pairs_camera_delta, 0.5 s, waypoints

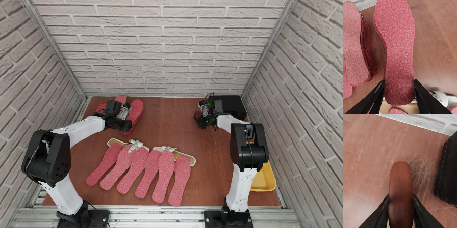R 190 37 940, -23 5 97, 93 -28 24, 43. L -264 62 871, 10 14 98, 94 32 -14, 56. Camera 802, 1 -63 -78

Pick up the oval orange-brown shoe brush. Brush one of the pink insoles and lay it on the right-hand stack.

R: rotation rx=-0.1 ry=+0.0 rz=+0.0 grip=-14 | L: position x=-5 y=-2 z=+8 rotation rx=+0.5 ry=-0.4 rz=-0.7 grip=-11
